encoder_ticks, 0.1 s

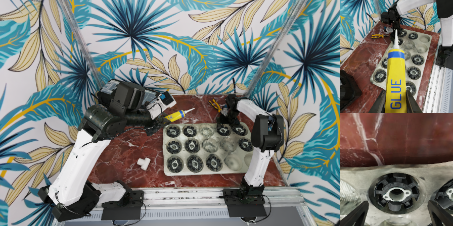R joints 1 117 91 -63 0 1, 391 -296 56, 0 1 -100, 0 -100 -1, 91. L joints -36 72 108 -74 21 21, 196 86 419, 37 -72 -59, -91 -41 -7, 28. Camera -123 87 862, 62 -2 -79, -2 -100 2
2061,3377,3085,1331,2047,2061,91,1634,2864,3273,1206,2286,2292,28

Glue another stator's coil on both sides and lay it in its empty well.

2062,3384,3083,1330,2053,2056,92,1634,2864,3273,1206,2286,2292,25
